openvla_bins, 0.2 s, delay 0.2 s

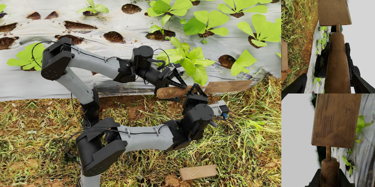R 194 -15 820, 17 -76 63, -7 63 77, 30. L 144 -3 819, 80 52 -31, 10 -62 -78, 79. Camera 934, 0 -59 -81

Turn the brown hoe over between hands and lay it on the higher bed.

128 128 128 128 128 128 0 128 128 128 128 127 127 216
